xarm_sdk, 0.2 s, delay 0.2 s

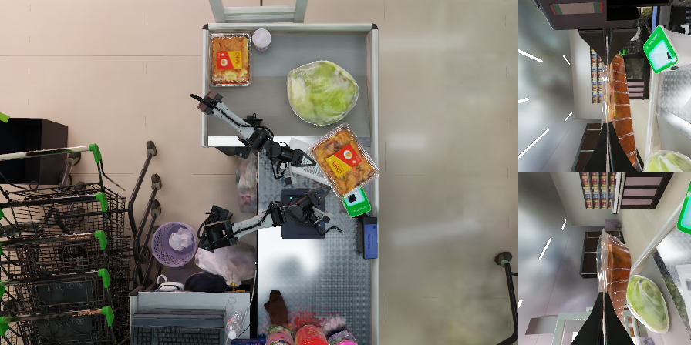R 399 121 280, 61 79 -3, -3 -2 -100, 2. L 308 195 282, 100 4 -2, -2 0 -100, 2. Camera 159 61 1976, -3 2 -100, 94 35 -2
right.set_servo_cartesian([398.8, 121.3, 280.1, -91.9, 0.8, -37.5])
right.set_gripper_position(18)
left.set_servo_cartesian([307.8, 194.8, 282.2, -91.3, 0.2, -87.7])
left.set_gripper_position(20)

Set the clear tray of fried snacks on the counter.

right.set_servo_cartesian([400.8, 120.1, 296.0, -88.9, 0.3, -39.0])
right.set_gripper_position(0)
left.set_servo_cartesian([308.1, 188.4, 266.6, -94.4, 1.1, -89.4])
left.set_gripper_position(382)
